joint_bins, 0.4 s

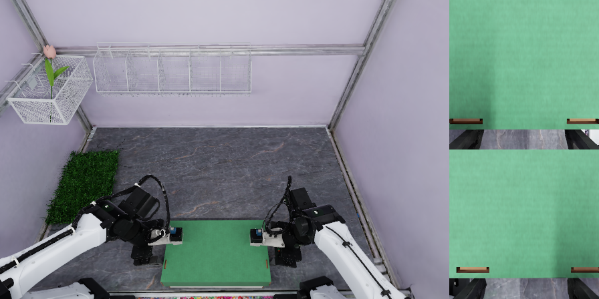R joints 14 57 41 -67 -23 -74, 136 -199 89, 1 42 -91, 100 -2 0, 77. L joints -34 67 43 -53 21 54, 145 130 80, -4 -41 -91, -100 2 3, 78. Camera -128 -54 864, 65 -1 -76, -1 -100 0

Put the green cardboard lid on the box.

128 131 121 137 128 129 216 129 129 125 132 129 129 217
